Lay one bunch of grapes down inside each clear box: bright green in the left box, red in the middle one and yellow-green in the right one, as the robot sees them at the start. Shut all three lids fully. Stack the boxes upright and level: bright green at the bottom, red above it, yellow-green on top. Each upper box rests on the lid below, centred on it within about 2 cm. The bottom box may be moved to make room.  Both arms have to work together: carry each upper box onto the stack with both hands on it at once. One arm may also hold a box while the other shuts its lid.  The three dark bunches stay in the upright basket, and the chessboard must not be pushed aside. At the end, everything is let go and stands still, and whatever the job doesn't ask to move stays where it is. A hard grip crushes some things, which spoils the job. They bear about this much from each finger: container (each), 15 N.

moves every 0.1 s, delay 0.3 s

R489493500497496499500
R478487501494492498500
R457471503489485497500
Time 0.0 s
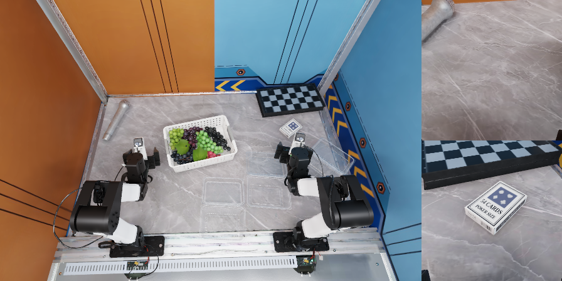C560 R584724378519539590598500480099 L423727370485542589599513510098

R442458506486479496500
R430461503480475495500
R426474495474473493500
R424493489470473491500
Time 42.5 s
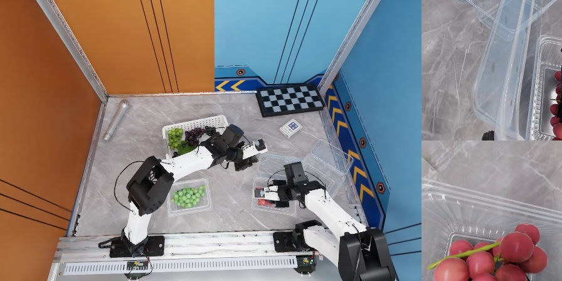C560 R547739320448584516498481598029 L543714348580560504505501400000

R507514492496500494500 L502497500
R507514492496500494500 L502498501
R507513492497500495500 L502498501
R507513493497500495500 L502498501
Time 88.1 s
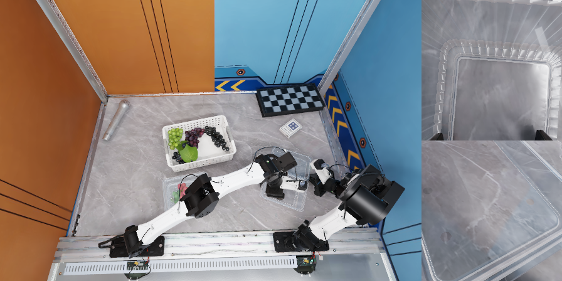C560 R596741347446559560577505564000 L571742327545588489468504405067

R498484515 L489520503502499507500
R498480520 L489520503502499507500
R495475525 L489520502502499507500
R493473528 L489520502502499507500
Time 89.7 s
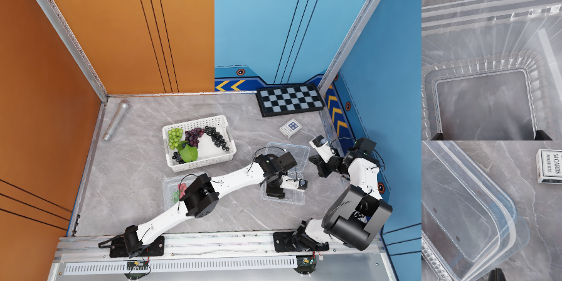C560 R592715354454571553577501564000 L571742327546588490469506405067

R492489496499496499500 L488520500501500507500
R491488497499496499500 L488520500501500507500
R491487497500496499500 L488520500501500507500
R492489498500496500500 L488520501501500507500
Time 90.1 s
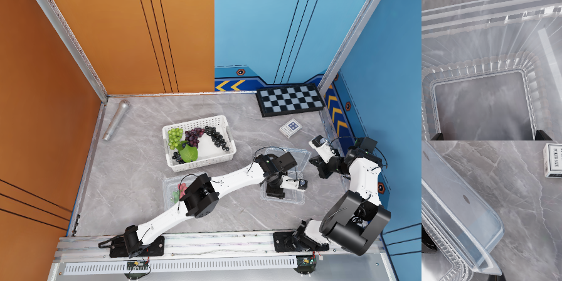C560 R591713350456575549577503564000 L571742327546588490469506405067

R493492500501497500500 L488520500501500507500
R494494502502497500500 L488520500501500507500
R495495503502497500500 L488520500500500507500
R495495503502497501500 L488520500500500507500
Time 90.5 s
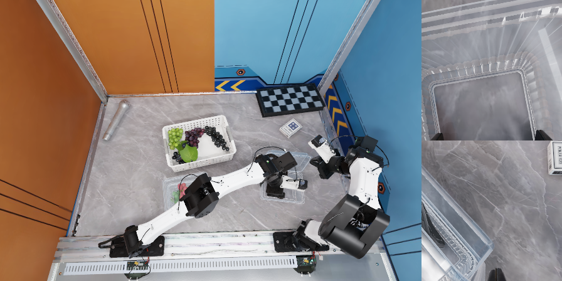C560 R590711349457577547576504564000 L571742327546588490469506405067

R495495504502497501500 L488520500501500507500
R495496504502497501500 L488520499501500507500
R496496503502497501500 L488520500500500507500
R498498502 L488520500500500507500
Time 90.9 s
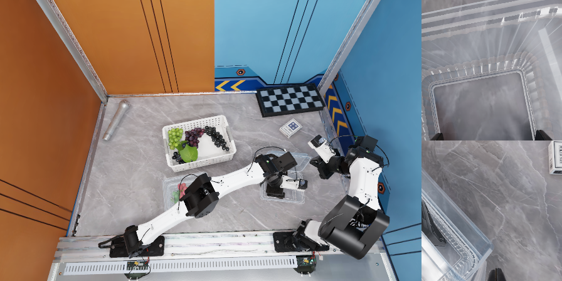C560 R590710348457577547576503565000 L571742328546588490469506405067

R498498502 L488520500500500507500
R499499502 L488520499500500507500
R499499502 L488520499500500507500
L488520499500500507500
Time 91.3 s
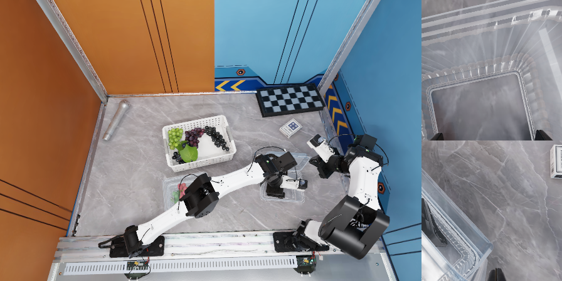C560 R589710349456577546575502567000 L571742328546588491469506405067

L488520499500500507500
L488520499500500507500
L488520499500500507500
L488520498500500507500
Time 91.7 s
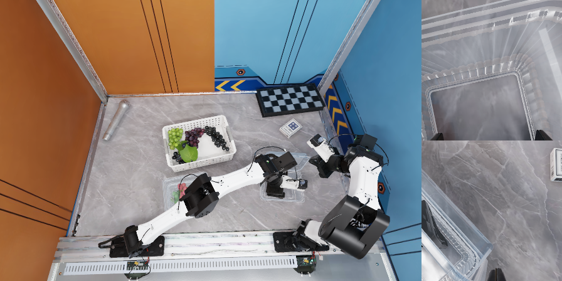C560 R588709349455576547574502567000 L571742328546588491469506405067

L488520498500500507500
L492509499500500505495
L495498500500500503495
L498480500500496501492
R503502499 L501464500501492499492
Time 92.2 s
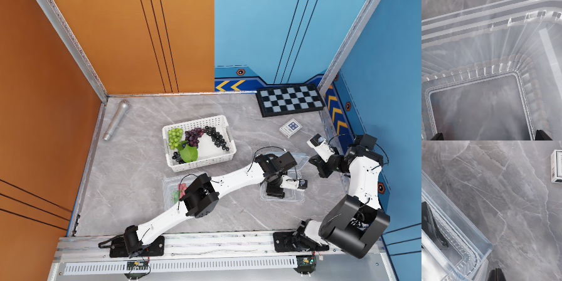C560 R588709349454576547574503567000 L571742328546588491469506405066

R503502500 L491448498501489498492
R503502500 L480434498501486498492
R503502500 L459425499502488498492
R503502500 L450416505505490495492
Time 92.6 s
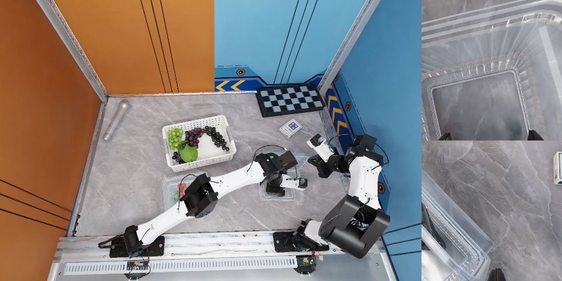C560 R587709349453575547574504567000 L570740328544590492473505404055

R503502500 L440425515510484501493
R503502500 L438437527514477507495
R502502500 L437454537517469515500
R502501500 L431468537517465523500
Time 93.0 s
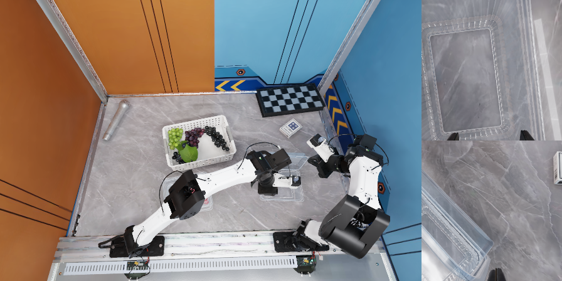C560 R588709349453575547574504567000 L555725324539592495482503402044

L423475539517463525500
L418472543518464525500
L413476547516469520500
L412475549514475515500
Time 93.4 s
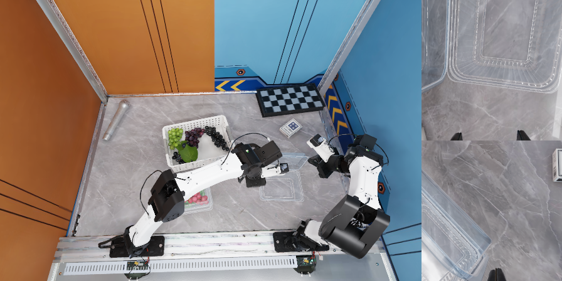C560 R588709349454576546574504567000 L539713332524596516506515401040

L414478548511484508500
L420482546509491504500
L428487546507497500500
L436490547507501498500
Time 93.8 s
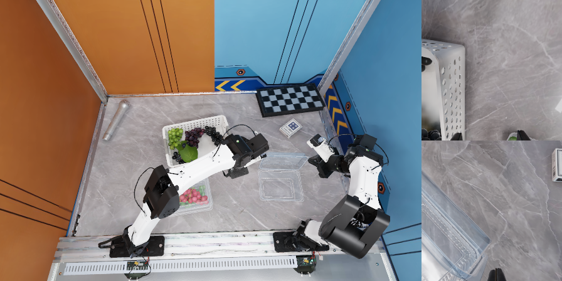C560 R588709349455576546574503567000 L514712344495596529528529409040

L439492547507503497500
L441493545506505497500
L444492544506506496500
L445492543506506496500
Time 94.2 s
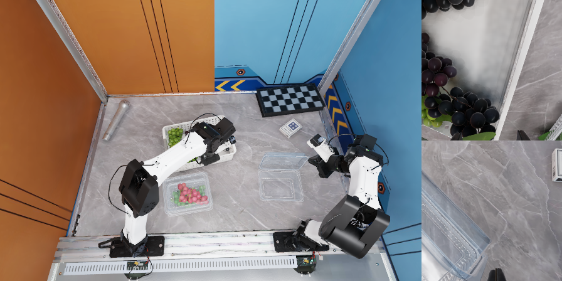C560 R588709349455576546574503567000 L487712358488595530536532412040

L457491535506507496500
L468490528506507497500
L487487517505507497500
L499486509505506497500
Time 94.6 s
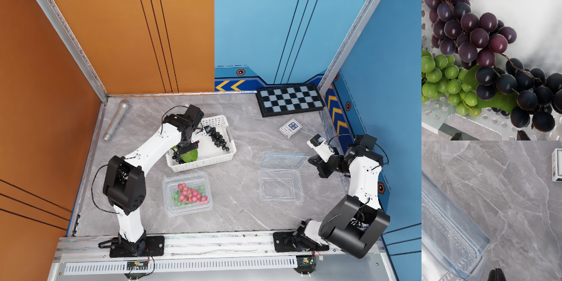C560 R588709349455576546574503567000 L465715370487595530537533413040

L504486504505505497500
L504486503505503497500
L503486502504502498500
L502486501504501498500
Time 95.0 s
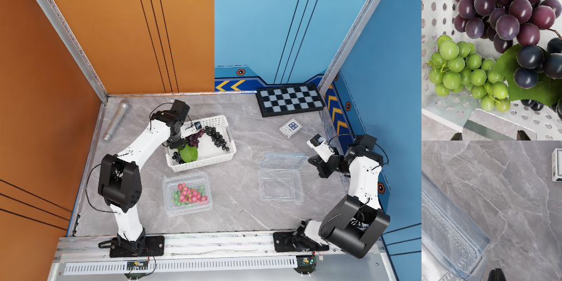C560 R588709349455576546574503567000 L458716375489594531534533412040

L501487501504501498500
L501490501503500498500
L501495501
hold
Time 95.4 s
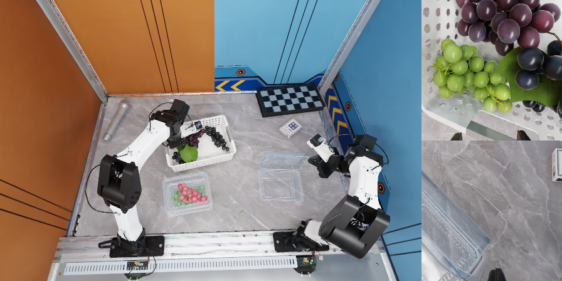C560 R588709349455576546574503567000 L459714376491594533533534412040

L500503500
L500503500
L500503500
L500503500
